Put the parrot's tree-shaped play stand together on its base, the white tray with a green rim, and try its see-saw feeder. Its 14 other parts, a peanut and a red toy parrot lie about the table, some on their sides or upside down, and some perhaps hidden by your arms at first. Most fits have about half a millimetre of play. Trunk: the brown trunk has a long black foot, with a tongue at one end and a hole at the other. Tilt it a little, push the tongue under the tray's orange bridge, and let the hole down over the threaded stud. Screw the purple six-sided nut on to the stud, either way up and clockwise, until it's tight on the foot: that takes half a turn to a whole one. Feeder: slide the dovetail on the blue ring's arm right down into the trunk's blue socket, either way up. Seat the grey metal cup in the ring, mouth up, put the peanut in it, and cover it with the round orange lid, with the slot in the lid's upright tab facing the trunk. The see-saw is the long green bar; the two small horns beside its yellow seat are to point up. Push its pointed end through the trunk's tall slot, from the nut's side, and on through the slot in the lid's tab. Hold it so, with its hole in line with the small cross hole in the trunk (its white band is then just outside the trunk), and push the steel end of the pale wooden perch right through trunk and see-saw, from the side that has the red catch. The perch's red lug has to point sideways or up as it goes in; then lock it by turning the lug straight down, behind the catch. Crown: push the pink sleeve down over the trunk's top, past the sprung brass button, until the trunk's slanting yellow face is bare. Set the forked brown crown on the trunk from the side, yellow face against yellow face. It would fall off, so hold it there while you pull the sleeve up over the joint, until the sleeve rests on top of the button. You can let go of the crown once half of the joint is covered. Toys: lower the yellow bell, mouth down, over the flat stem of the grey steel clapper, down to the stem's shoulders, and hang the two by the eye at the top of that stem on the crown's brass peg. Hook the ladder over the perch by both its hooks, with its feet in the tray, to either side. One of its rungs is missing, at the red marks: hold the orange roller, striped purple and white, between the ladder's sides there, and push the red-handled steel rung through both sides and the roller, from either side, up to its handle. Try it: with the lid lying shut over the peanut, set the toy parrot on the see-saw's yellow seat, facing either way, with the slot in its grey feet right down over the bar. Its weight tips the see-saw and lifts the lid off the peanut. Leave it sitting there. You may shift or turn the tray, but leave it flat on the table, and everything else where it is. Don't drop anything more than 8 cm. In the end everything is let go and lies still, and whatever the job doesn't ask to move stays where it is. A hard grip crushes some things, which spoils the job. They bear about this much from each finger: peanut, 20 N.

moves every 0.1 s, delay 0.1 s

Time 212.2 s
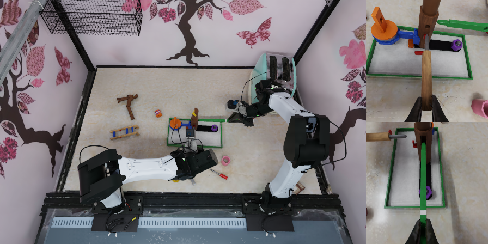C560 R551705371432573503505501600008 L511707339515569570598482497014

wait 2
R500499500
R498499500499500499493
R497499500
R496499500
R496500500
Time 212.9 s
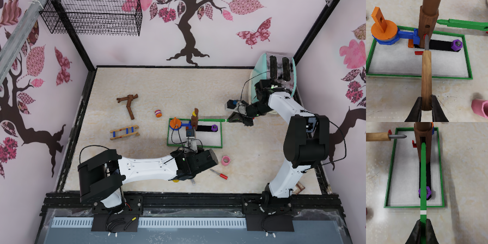C560 R550705372433574503504500600008 L511707339515569570598482497014

R496500500
R496500500
R496500501
R495500501
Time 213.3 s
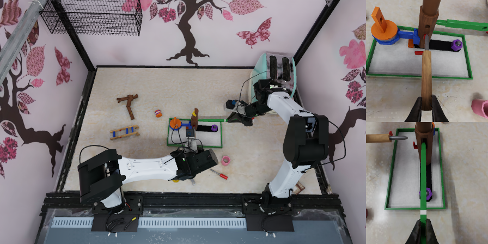C560 R550705371433574502504501600008 L511707339515569570598482497014

R495500501
R495500501
R496500501
R497500501
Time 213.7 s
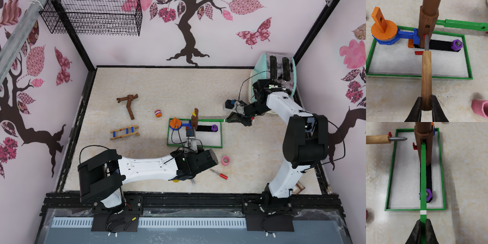C560 R549705371433574502505502600008 L511707339515569570598482497014

R498500501
R498500501
R498500501
hold
hold
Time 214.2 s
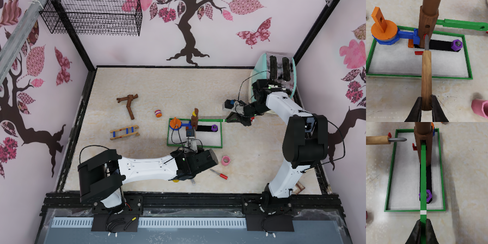C560 R548705371433574502505501600008 L511707339515569570598482497014

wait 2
R498500500
R496500500
R493500500
R492501500
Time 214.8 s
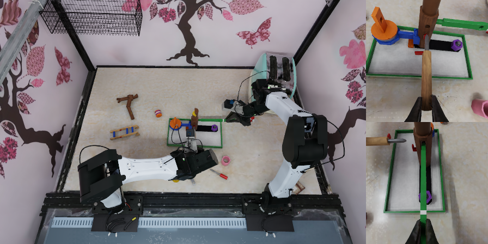C560 R547705372433574502505501600008 L511707339515569570598482497014

R494501500
R494501500
R493501500499501500493
R493501500
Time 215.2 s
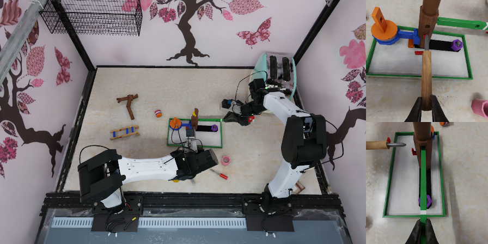C560 R545705372433574502504501600008 L511707339515569570598482497014

R492502500
R493502500
R493502500499501500493
R493502500
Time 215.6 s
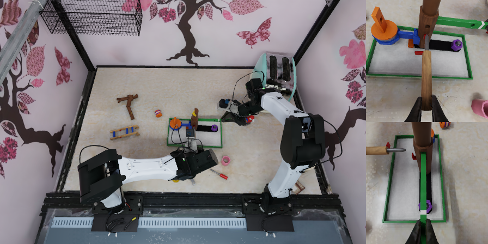C560 R542705372433574502505502600008 L511707339515569570598482497014

R493502500
R494502500
R493502500499500498493
R493502501
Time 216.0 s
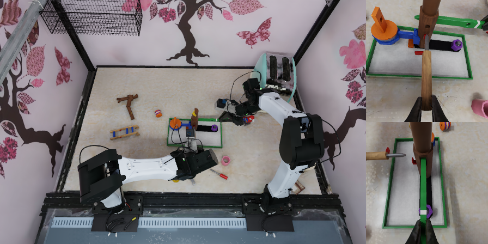C560 R540704372432574502505502600008 L511707339515569570598482497014

R494502501
R493502501
R492502501
R492502501499500498493
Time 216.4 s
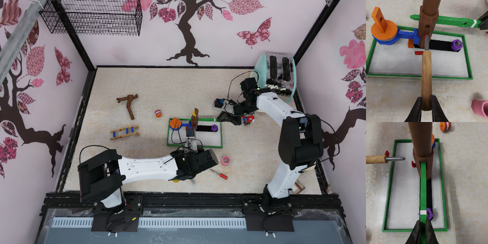C560 R538704372433574502505502600008 L511707339515569570598482497014

R492502501
R491503501499500498493
R492503501
R492504501499500498493
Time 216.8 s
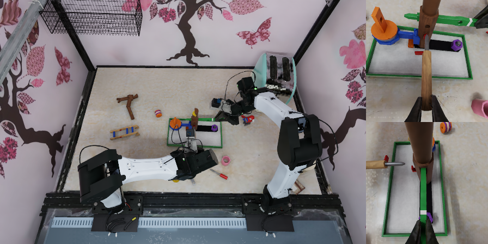C560 R535704372434575502505502600008 L511707339515569570598482497014

R491504501
R492504501499500498493
R491504501
R491504501499500498493
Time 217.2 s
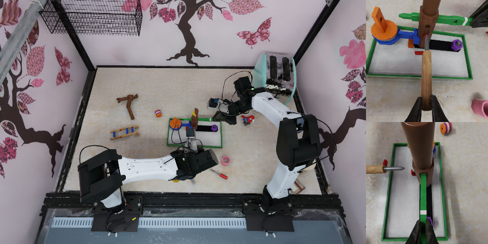C560 R533704372435576502505502600008 L511707339515569570598482497014

R492504501
R492504501499500498493
R491504501
R491504501
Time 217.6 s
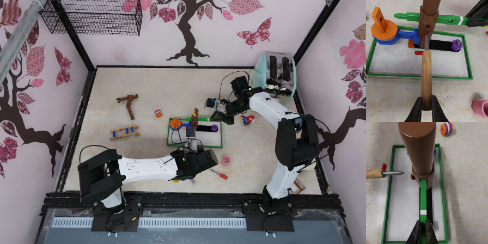C560 R530704372436577502505502600008 L511707339515569570598482497014

R490504502499500498493
R490504502
R491504501
R491504501499500498493
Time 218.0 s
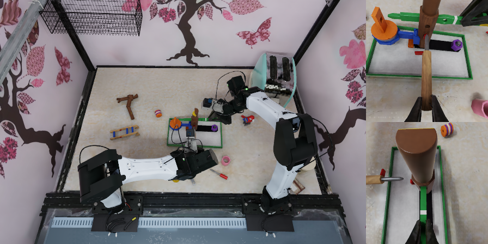C560 R528704372437578502505502600008 L511707339515569570598482497014

R491504501
R491504502
R494504502
R496503501
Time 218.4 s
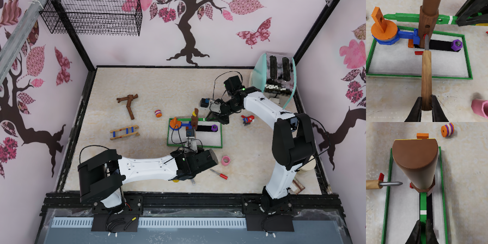C560 R526704372438579502506502600008 L511707339515569570598482497014

R497503501
R497503501
R498503501
R499503501
R500502500
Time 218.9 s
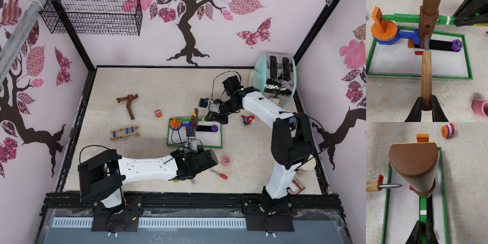C560 R525705373438579501505502600008 L511707339515569570598482497014

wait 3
R498500500
R497500500
R496500500
R494500499
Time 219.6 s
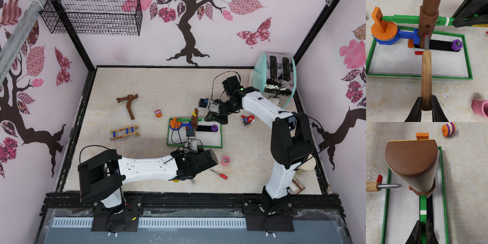C560 R525705373439579501505503600008 L511707339515569570598482497014

R494501499499499499493
R494501500
R496501500
hold
